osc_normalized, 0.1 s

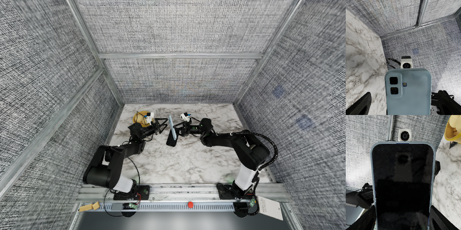R 308 51 214, 0 100 5, 22 5 -97, 74. L 352 107 221, 49 -87 5, -23 -7 97, 93. Camera -60 64 795, 64 0 -77, -1 -100 0

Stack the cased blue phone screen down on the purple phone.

[0.000, 0.000, 0.000, 0.000, 0.000, 0.000, -0.09, -0.021, -0.033, -0.003, -0.001, 0.009, -0.028, -1.00]
